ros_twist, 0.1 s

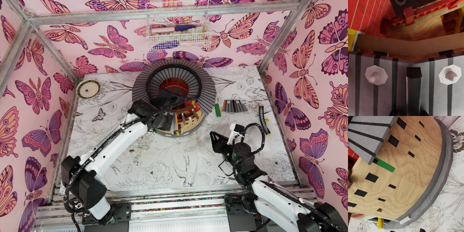R 287 -180 122, 86 38 -35, 3 -71 -70, 19. L 336 46 182, 33 -10 -94, -31 -95 -1, 17. Camera 25 7 869, 44 -2 -90, -6 -100 -1

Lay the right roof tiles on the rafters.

right_twist: {linear: {x: 0.000, y: 0.000, z: 0.000}, angular: {x: 0.00, y: 0.00, z: 0.00}}
right_gripper: {position: 0.020}
left_twist: {linear: {x: -0.023, y: 0.006, z: 0.086}, angular: {x: -0.04, y: -0.04, z: 0.02}}
left_gripper: {position: 0.016}
